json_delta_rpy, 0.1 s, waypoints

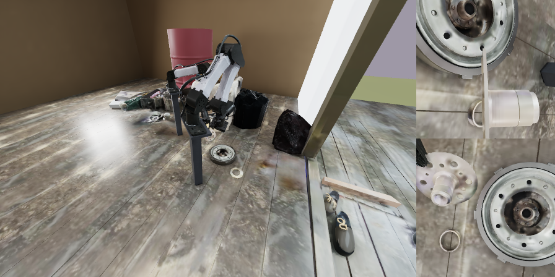R 206 -153 282, 17 51 -84, 75 -63 -22, 55. L 204 27 184, -2 -69 -72, -40 -65 64, 4. Camera -146 -899 789, 29 76 -58, 94 -35 0

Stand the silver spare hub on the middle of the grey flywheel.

{"right": {"position": {"x": -8.7, "y": 37.4, "z": 3.9}, "rotation": {"roll": 2.6, "pitch": -0.7, "yaw": 2.0}}, "left": {"position": {"x": 9.8, "y": -29.5, "z": 35.7}, "rotation": {"roll": -8.8, "pitch": 11.9, "yaw": 4.2}, "grip": 0.00}}
